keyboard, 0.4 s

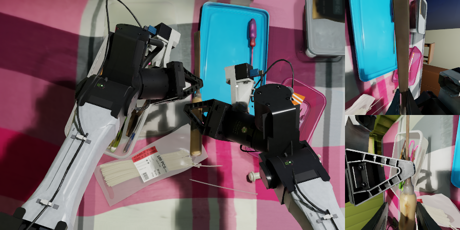R 45 700 114, -75 54 38, 58 82 -1, 42. L 47 704 170, 81 57 14, 58 -82 -1, 10. Camera 861, 0 99 15, 100 0 0

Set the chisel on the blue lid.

R> a1 L> x10
